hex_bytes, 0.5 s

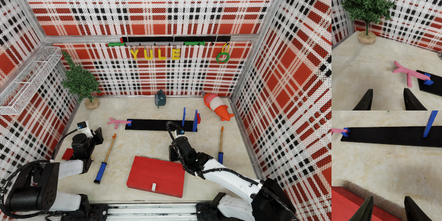R 47 759 392, -30 68 67, 95 22 20, 45. L -390 764 500, -9 31 95, 97 -20 15, 46. Camera 882, 0 76 65, 100 0 0

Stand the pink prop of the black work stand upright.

787B6677B6688218A07D47818788CF69E5EF6FC7C2
